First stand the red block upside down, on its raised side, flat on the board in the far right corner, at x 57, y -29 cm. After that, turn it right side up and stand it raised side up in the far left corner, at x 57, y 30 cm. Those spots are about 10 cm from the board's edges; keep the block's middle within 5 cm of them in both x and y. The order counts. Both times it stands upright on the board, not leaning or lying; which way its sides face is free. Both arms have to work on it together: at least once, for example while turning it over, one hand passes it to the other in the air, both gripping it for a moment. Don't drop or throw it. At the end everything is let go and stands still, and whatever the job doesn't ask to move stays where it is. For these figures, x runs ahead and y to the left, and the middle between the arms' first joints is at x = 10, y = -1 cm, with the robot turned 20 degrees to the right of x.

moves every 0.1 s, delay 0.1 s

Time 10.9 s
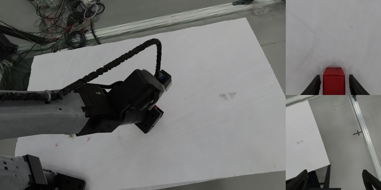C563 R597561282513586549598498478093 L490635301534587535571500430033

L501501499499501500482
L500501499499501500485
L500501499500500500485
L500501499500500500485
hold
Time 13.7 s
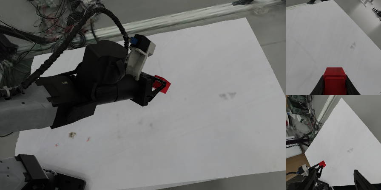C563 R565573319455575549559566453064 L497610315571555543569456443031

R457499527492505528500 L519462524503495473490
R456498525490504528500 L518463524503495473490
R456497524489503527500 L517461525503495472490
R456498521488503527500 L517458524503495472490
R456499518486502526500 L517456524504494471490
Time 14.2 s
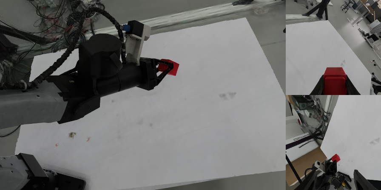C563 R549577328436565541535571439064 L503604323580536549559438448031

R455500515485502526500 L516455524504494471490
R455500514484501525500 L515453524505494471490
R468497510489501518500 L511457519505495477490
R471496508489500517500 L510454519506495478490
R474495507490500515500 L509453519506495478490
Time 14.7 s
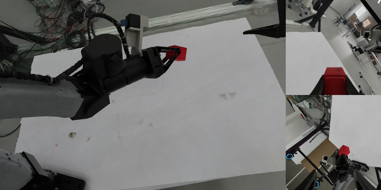C563 R537580331424557532518566427064 L507600327583520552548427452031

R473496507489499515500 L509454520506495479490
R478497505492498512500 L506461516505496483490
R481497503493498510500 L505462515506496485490
R483496502494499509500 L504464514506496486490
R483495502494498509500 L504466514505496487490
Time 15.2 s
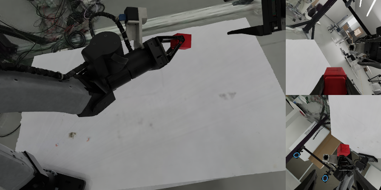C563 R531581332418551527511559420064 L509594331583507555539421452031

R483497502494498508500 L503468513505496488490
R485499502494498507500 L503468512505496488490
R486499502494498507500 L503470512505496488490
R486497502495498507500 L503471511504496489490
R487496502496498506500 L503472509504497490490
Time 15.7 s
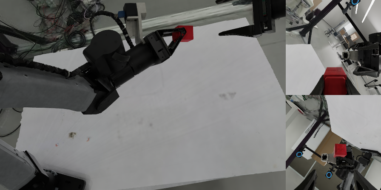C563 R526583333415547522507553415064 L510591334581501558534418454031

R490496502497498505500 L503473507505498491490
R492495501499498504500 L502475506505498493490
R494495501499498504500 L502478506504498494490
R495496501500498503500 L502478505504498494490
R495496500500498503500 L502478505504498494490
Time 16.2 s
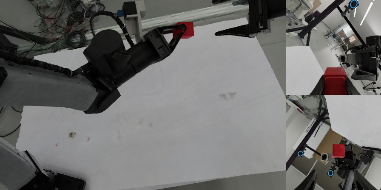C563 R525582333414546521507552415064 L510589335581498559532417453031

R495496501500499503500 L501481504504499495490
R496497501 L500488503503499497490
R496498500 L500494501
R498499500 L500498500
hold
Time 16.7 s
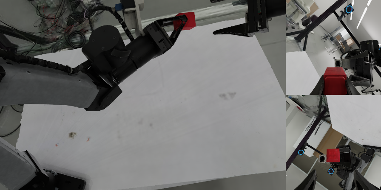C563 R524581333413544521506552415064 L511585336580492560529418451031

hold
hold
R489505503
R480508505
R474511506
R480514506
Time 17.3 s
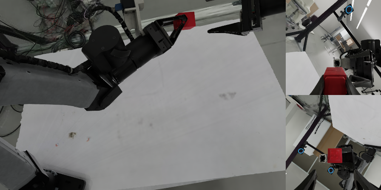C563 R517581333411542519507553416064 L511585336580492560529418451031

R487516507498502497500
R492515508499503497500
R493514507499503497500
R493511506500502497500
R494511505499502497500
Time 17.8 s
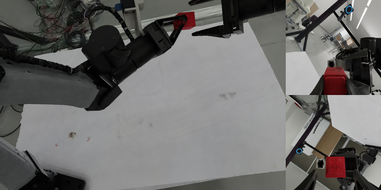C563 R513584335411542519507553415064 L511585336580492560529418451031

R495513505499502497500
R495511505500503497500
R495509505500503498500
R498508504500503498484
R501508503500502498484
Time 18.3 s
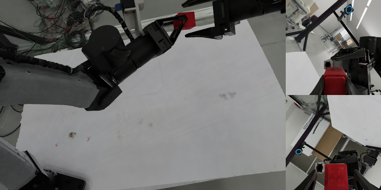C563 R509585336411542519507553415053 L511585336580492560529418451031

R503509502499502497491
R503509502499502497500
R503509501499502497500
R503508501499502497500
R503507501499502498467
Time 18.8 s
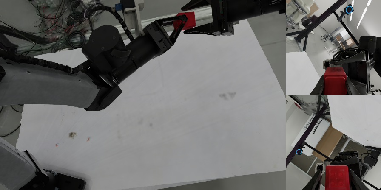C563 R510586336412543519507552415041 L510585336580492560529418451031

R502506500499501498467
R501504500500501499482
R501503500500501499485
R501503500500501499485
R501501500500501499485 L500498499
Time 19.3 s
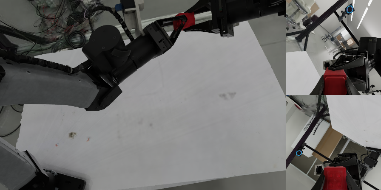C563 R510587336412544519507552415031 L510585336580493560530418452031

L500497499
L500497499
L499497500
L499497500
L500497499
L500497499
L500497500
L499497500
L500497500
L500497499
L500497500
L499497500
L499498500
L499498500
L500498500
L500498500500500500534
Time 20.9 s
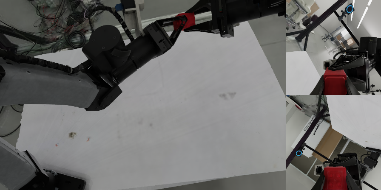C563 R510587336413545520507552415031 L511585336580493560529418451035

L500498500500500500534
L500499500500500500524
R497494498501497503490 L500505500
R497492498501497504490 L500507500497500502500
R497492498501497504490 L500507500497500502500
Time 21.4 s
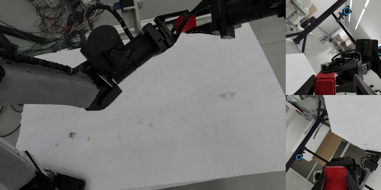C563 R511589337415548522507551414031 L510583336579490560528418449064

R508496503503496500490 L493508495497500502500
R520502508506495495490 L485509489497500502500
R526508512509494488490 L476511482497500502500
R531517514510494481490 L471512478498500502500
R531525512510494476490 L473510481
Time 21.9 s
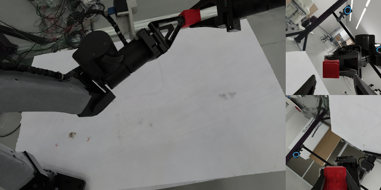C563 R516587340418553522516558420031 L503585330579492560529418451064

R529528510511493474490 L476506483
R530530510511493472490 L486504490
R532531512511494472490 L493504494
R533532514511494471490 L497505498
R533532514512494471490 L498506498
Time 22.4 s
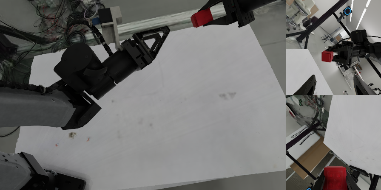C563 R523593344432569525537561430031 L499584327579491561529418450064

R533531516512494471490 L498507498
R532530516513494471490 L498507498
R531530518513494471490 L498506499
R530530519514494470490 L499504500
R530532519514494470490 L500503500
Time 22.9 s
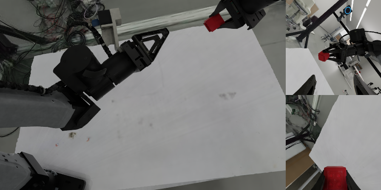C563 R533601348454583532560556443031 L499585327580492560529418450064

R528532519514493470490 L500503500
R525526520515493471490 L501503500
R524519522517492471490 L501503500
R524516522518493471490 L501503501
R524513522519493471490 L500503501
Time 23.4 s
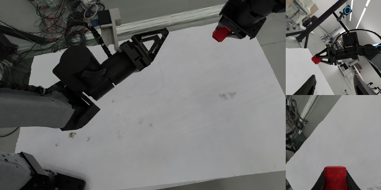C563 R541618352480590539582537456031 L499585327580492560529418450064

R523509523520493471490 L501503500
R522502525522493472490 L500502500
R520499526523493472490
R519499525523493472490
R517499524522494474490
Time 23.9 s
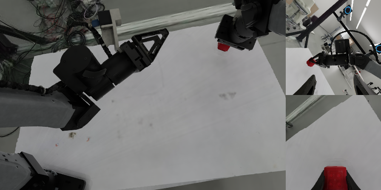C563 R547630354502586551594515471031 L499586327580492560529418450064

R515497523521495477490
R513493522519497481490
R511488520517498485490
R510492515512500489490
R508494512509501492490
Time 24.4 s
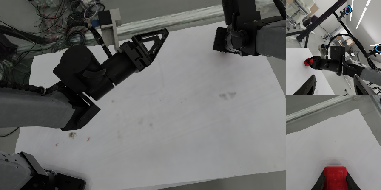C563 R549632358512577563597503478031 L499586327580492560529418451064

R507498509507501495490
R505503507505501496490
R505507505504501496490
R505508505503501496490
R506509504502501496490
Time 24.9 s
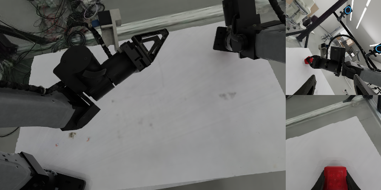C563 R549632360513574566598503479031 L499586327580492560529418451064

R506509503502502496490
R506510502501502496490
R506510502501502496490
R506510502500502496490
R505510502500502496490
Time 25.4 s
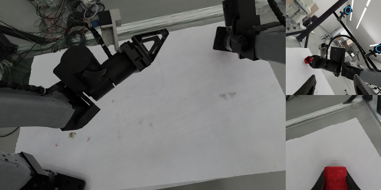C563 R550632360513573567598502478031 L499586327580492560529418451064

R504508501500501497490
R503505500
R502505499
R502505498
R502505497
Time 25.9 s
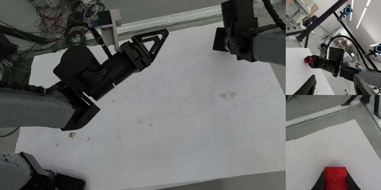C563 R550633361516571568597500477031 L499586327580492560529418451064

R501505497
R501505497
R501505497
R501505497
R501505497
R500505497
R500504497498500500534
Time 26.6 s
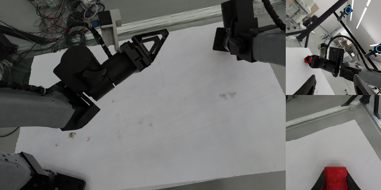C563 R550633361516571568597500477031 L499586327580492560529418451064

R500504497498500500534
R500503498499500500524
R499492504
R498487506504500501500
R498487506504500501500
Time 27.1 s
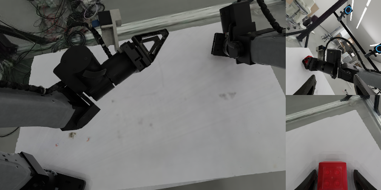C563 R551638359517574565597498477064 L499586327580492560529418451064

R496478498504500501500
R495470489504500501500
R493460479504500501500
R490450474504500501500
R490455484505501501500
R494467493505502501500
R499483498503502501500
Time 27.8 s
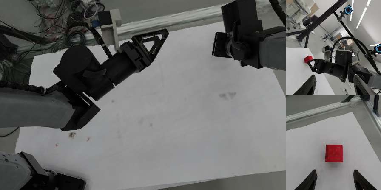C563 R548627352515573567598499479064 L499586327580492560529418451064

R502492497
R502492498
R501491499
R501490500502502501500
R501489500503501500500
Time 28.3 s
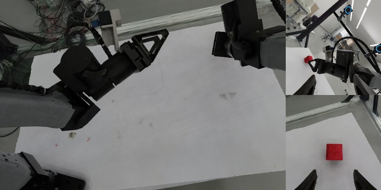C563 R548627351516574566598499478064 L499586327580492560529418451064

R500490501
R500494501
R499498502
R498500502
R498500502
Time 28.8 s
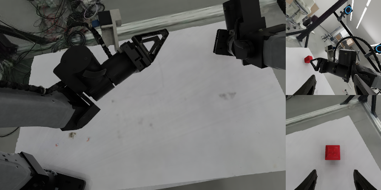C563 R549625351516573567597499477064 L499586327580492560529418451064

R498500502
hold
hold
hold
hold
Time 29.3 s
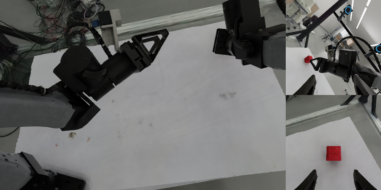C563 R549624351516572568597499478064 L499586327580492560529418451064

hold
R502508509
R503513515499501500500
R503517520
R504519518
R505520513
R506518512
R507515512
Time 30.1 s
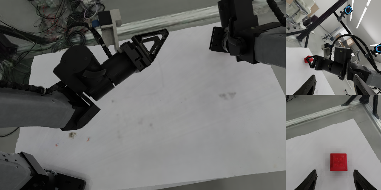C563 R548628357516572568597499477064 L499586327580492560529418451064

R507515512
R507515511
R506515510
R505516510
R505515508
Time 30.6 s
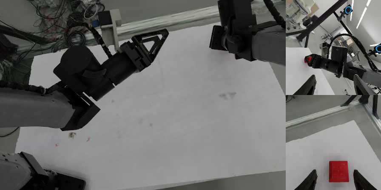C563 R549630360517571568597499476064 L499586327580492560529418451064

R504513506498499501484
R504511504498499501484
R504509504499499501491
R503510504
R503510504
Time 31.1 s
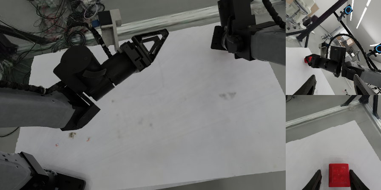C563 R549631361517571568597500477049 L499586327580492560529418451064

R503509502
R502506501498500500467
R500502501499500500467
R499500500500500500482
R500503497499500500485
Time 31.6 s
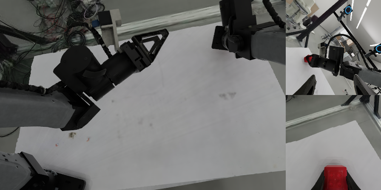C563 R550632362516572568597500477031 L499586327580492560529418451064

R500504497498500499485
R500504497498500499485
R500503497
R500502498
hold
hold
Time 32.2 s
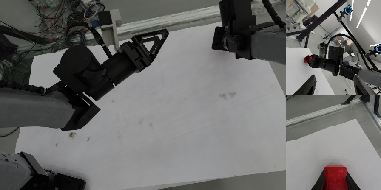C563 R550633361516573567597500477031 L499586327580492560529418451064

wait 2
R499487499499501503490
R498474498498501505490
R494466496495503512490
R490460495493505518490
R488457492492506523490
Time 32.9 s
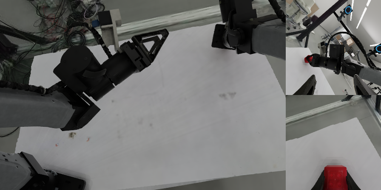C563 R548629361513577562597503476031 L499586327580492560529418451064

R488459488490507526490
R486465482488507527490
R483466480487508527490
R480467479487507527490
R478470478487507527490
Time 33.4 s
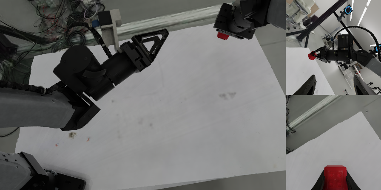C563 R542616359492586551589529466031 L499586327580492560529418451064

R478475477486507527490
R478478477485508527490
R477479478485508527490
R476481479485507527490
R475485478484507527490
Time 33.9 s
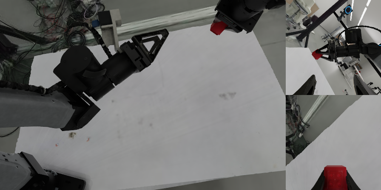C563 R536608354473587542577545455031 L499586327580492560529418451064

R475487478483507527490
R475486479484507528490
R475484480484507528490
R475482480485507528490
R474479480485507528490
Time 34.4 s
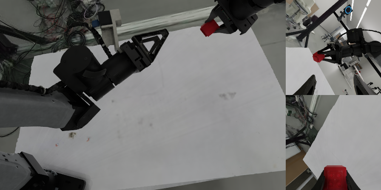C563 R527604347449581529555556439031 L499586327580492560529418451064

R474477479485506528490
R474469480487506528490
R475463482489507528490
R475457482491507529490
R475452484492507529490
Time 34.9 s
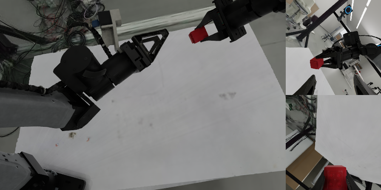C563 R519603341431569519533554423031 L499586327580492560529418451064

R475450485492507529490
R475450486492506529490
R475451485492506529490
R481457489495504523490
R486462493499501516490
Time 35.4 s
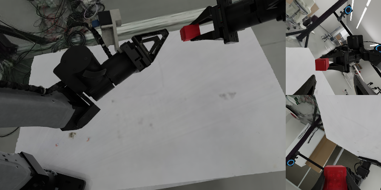C563 R514596337417553520511549413031 L499586327580492560529418451064

R490467496503499511490
R492472494503498507490
R494475493503498506490
R494477492502498505490
R495479492503498504490
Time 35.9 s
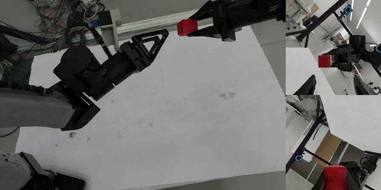C563 R512592337414547521506550414031 L499586327580492560529418451064

R496486494502498503490
R498495497
R500503499
R501506500
R501506501
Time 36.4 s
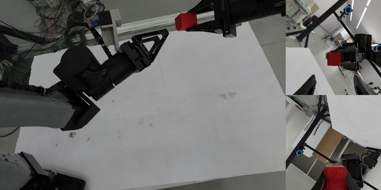C563 R511587336412544520506552415031 L499586327580492560529418451064

R501504501
R501504502
R501504501
R501504501
R501503501
R501503501
R501503501
R501503501 L512502507
R501503501 L520503513
R501503501 L527503517
R500503501 L523501514
R500503501 L519499511
